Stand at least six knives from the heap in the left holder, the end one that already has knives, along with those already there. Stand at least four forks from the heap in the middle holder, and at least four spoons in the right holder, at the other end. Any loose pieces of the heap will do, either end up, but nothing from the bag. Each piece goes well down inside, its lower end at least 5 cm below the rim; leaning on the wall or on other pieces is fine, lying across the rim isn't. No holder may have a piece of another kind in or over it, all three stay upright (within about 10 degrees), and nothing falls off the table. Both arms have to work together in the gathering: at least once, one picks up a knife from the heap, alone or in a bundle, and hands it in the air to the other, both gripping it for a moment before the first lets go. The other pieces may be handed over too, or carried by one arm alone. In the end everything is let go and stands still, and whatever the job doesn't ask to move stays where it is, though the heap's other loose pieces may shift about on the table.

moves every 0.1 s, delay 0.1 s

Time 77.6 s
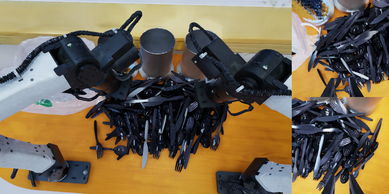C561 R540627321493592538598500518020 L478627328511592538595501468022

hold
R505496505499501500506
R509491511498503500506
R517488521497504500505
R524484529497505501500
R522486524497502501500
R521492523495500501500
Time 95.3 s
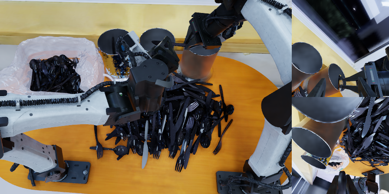C561 R529618360451586515526531408011 L509601349520506598562422492045

hold
hold
hold
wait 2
L499502500500500501495
L500502500500500501495
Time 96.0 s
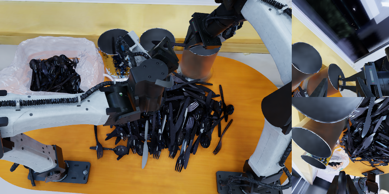C561 R529618360451586515526531408011 L509601349520506598562422492040

L500502500500500501494
L500502500500500501494
L499502500500500500494
L499502500500500500494
L499502500500500500494
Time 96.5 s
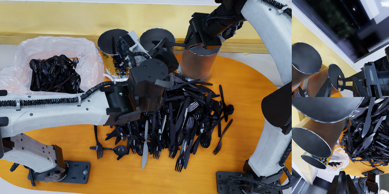C561 R529618360451586515526531408011 L509601349520505598562422492029

L500502499499500501494
L500503499499500501494
L500502499499500501494
L500502499499500501494
L500502499499500501494
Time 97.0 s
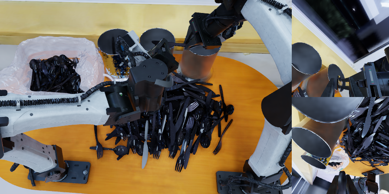C561 R529618360451586515526531408011 L509601349520505598562422492019

L500502499499500501494
L500502500500500501494
L500501500500500500495
L500500500500500500495
L500500500500500500495
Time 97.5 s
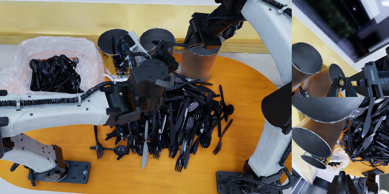C561 R529618360451586515526531408011 L508602349520506598563423492006

L500500500500500500495
hold
hold
hold
hold
L500499499500500499507
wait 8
R500500500500500500526
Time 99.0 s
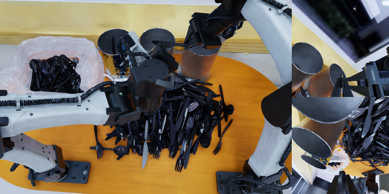C561 R529619360451586515526531408011 L508602349520506598563423492003

R500500500500500500526
R500500500500500500520
hold
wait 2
R506493498 L494493498
R512487497 L489488496
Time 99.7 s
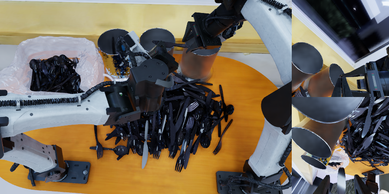C561 R529618360451586515526531408035 L508602349520506598563423492002

R525485493501497498500 L481479496499501502500
R539489489500495495500 L473472496498502503500
R535497487498494494500 L477475496498502503500
R536502484499489491485 L479478501496503507500
R537507482501484489485 L483481504494505511500
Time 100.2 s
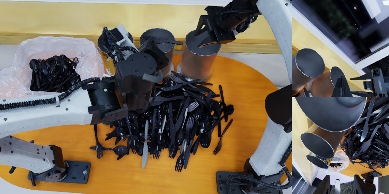C561 R539614361453587518530534411029 L501596348520508598565424493002

R533509484501486489491 L486483505495505510500
R538514485501485488500 L482480506494506511500
R539520483500482486500 L480480508492508514500
R533516483500484488500 L483482507493507513500
R535517483500483488500 L481483508493508515500
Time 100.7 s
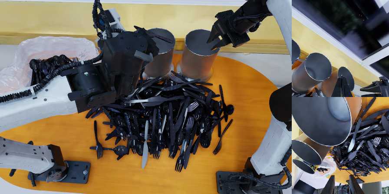C561 R551620360462591513548532418021 L495590353522519596574432497002

R536519482501480487500 L481487509492510518500
R530515483500484489500 L484488509493508516500
R532516484501482489500 L483488511493509517500
R533517486502480489500 L485492512492511519500
R528515486501483490500 L488496511493509516500
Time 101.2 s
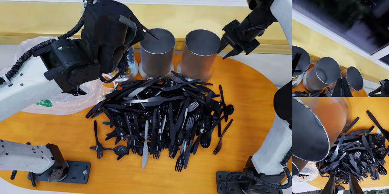C561 R561629357470595505566524429021 L487586358524532592583445497002

R529518489501482490500 L489499514492510518500
R529520491502479490500 L490504516490511520500
R524517491501483491500 L492502514492510517500
R526521491500481491500 L488503515492510518500
R526525492500479491500 L488504515491512519500
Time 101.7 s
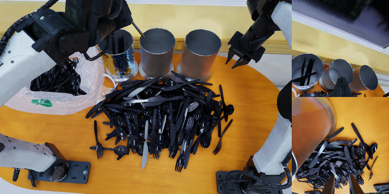C561 R569637355478598500581518444021 L481586365523545586591460497002

R522522491499483492500 L491501514493509515500
R521527492498482492500 L489504516492510517500
R520532494497479492500 L489508516491511519500
R517528493496483493500 L492505513493510515500
R514531493495483493500 L488508513493509515500
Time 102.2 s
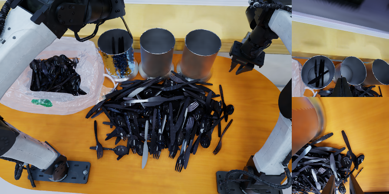C561 R575647354486599495592511463021 L476588374519557580597476494002

R510532494494483494500 L490509510492510515500
R508534492493483494500 L489506513493509514500
R503531492493484495500 L490507511494508513500
R499526492493486495500 L492509507494508512500
R496520492494488496500 L493507505495508510500
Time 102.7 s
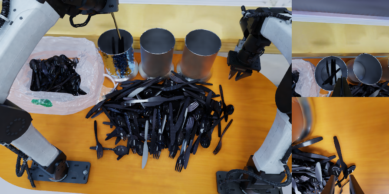C561 R577657354492599490597505478021 L472592379516566573599490488002

R495517492494489496500 L494504505497507509500
R497516490494491497500 L495503505497506507500
R498514489494492497500 L497502505498505506500
R497514489493493497500 L497502505498505506500
R495513488493493497500 L496503505498504506500
